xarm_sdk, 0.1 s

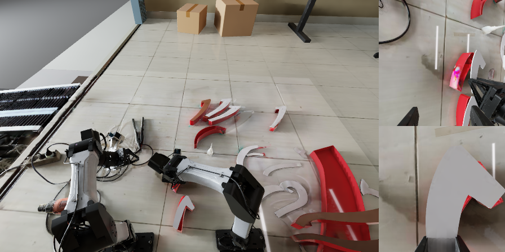R 248 37 95, 39 -2 -92, -13 -99 -3, 27. L 272 221 208, 37 -53 -76, -3 -83 56, 53. Camera -119 -8 854, 67 -3 -74, -4 -100 1
right.set_servo_cartesian([247.8, 36.6, 95.5, -178.1, -23.0, -8.3])
right.set_gripper_position(246)
left.set_servo_cartesian([271.9, 221.1, 207.9, 143.8, -19.0, 11.2])
left.set_gripper_position(472)

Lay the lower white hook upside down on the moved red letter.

right.set_servo_cartesian([244.7, 24.8, 72.7, -182.7, -23.0, -6.8])
right.set_gripper_position(204)
left.set_servo_cartesian([264.2, 222.6, 202.3, 144.3, -16.0, 11.5])
left.set_gripper_position(483)
